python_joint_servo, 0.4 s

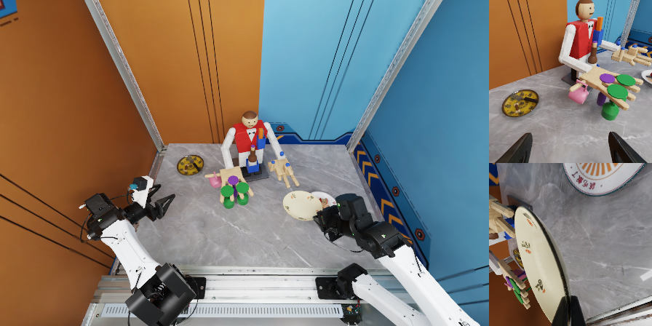R joints 25 41 47 -55 -5 92, 193 -201 194, 54 34 -77, -71 -30 -64, 4. L joints 48 59 55 -58 74 63, 249 339 284, 80 -55 -24, -57 -82 -1, 71. Camera -123 55 885, 64 1 -77, 0 -100 -1
right.servo_j([0.437, 0.723, 0.825, -0.956, -0.082, 1.597])
right.gripper.move(0.004)
left.servo_j([0.843, 1.037, 0.953, -1.015, 1.299, 1.091])
left.gripper.move(0.071)

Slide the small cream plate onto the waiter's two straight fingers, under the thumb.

right.servo_j([0.397, 0.788, 0.854, -0.876, -0.089, 1.553])
right.gripper.move(0.000)
